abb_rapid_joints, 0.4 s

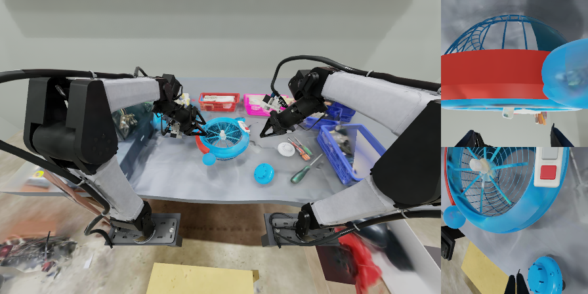R joints 5 88 74 -69 -34 -14, 280 -140 178, 6 57 -82, 38 -77 -51, 0. L joints -10 102 76 -50 44 -112, 347 84 144, 7 -70 -71, 99 11 -1, 61. Camera -76 17 564, 61 -1 -79, 0 -100 1
T_ROB_R: MoveAbsJ [5.1,88.0,74.0,-68.7,-33.7,-14.0], vmax, fine, tool0;
T_ROB_R: g_MoveTo 0.0;
T_ROB_L: MoveAbsJ [-9.5,102.1,76.5,-50.1,43.6,-111.7], vmax, fine, tool0;
T_ROB_L: g_MoveTo 60.5;

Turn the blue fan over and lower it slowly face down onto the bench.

T_ROB_R: MoveAbsJ [1.7,100.0,81.8,-67.8,-47.3,-25.3], vmax, fine, tool0;
T_ROB_L: g_MoveTo 60.2;
